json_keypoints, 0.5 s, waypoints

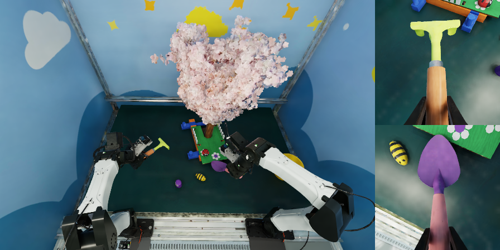R 200 -153 143, 10 9 -99, 55 -84 -2, 22. L 280 262 148, 50 -46 -74, -72 -69 -6, 22. Camera -126 62 870, 64 0 -77, 1 -100 1
{"right": {"points": [187.8, -164.0, 262.1, 188.4, -135.8, 143.6, 211.4, -170.9, 142.8]}, "left": {"points": [220.6, 316.6, 236.6, 265.4, 247.3, 147.0, 295.6, 276.4, 149.4]}}

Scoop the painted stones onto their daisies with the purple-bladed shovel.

{"right": {"points": [119.7, -214.7, 298.3, 132.1, -182.7, 182.9, 146.3, -196.8, 182.2]}, "left": {"points": [227.0, 318.3, 249.2, 254.2, 247.8, 155.5, 272.3, 256.3, 156.4]}}
